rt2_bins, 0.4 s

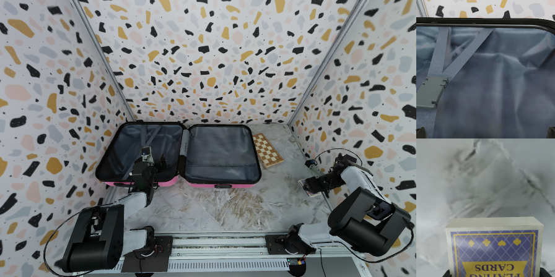R 229 -464 87, 19 5 -98, 21 -98 0, 60. L 375 337 137, 96 11 -27, 11 -99 -1, 96. Camera -58 62 802, 64 -2 -77, -1 -100 1

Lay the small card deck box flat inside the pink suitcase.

0 143 152 153 128 128 129 134 108 145 147 101 127 136 14
